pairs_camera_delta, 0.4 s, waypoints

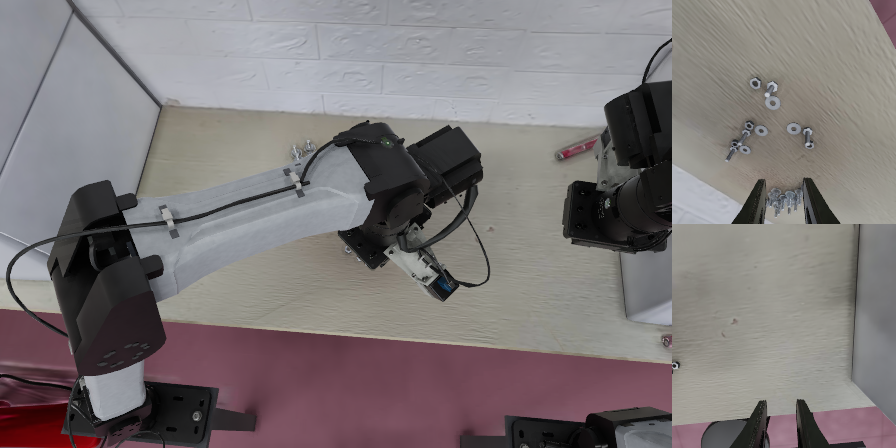R 316 6 592, 9 18 98, 98 16 -12, 23. L 65 20 647, 7 24 97, -73 67 -11, 28. Camera 703, -4 -41 -91

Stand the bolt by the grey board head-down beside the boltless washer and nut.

R: position x=+0 y=+0 z=+0 rotation rx=-0.1 ry=+0.0 rz=+0.0 grip=-1 | L: position x=-42 y=-20 z=-34 rotation rx=-17.5 ry=+4.9 rz=-35.9 grip=+1
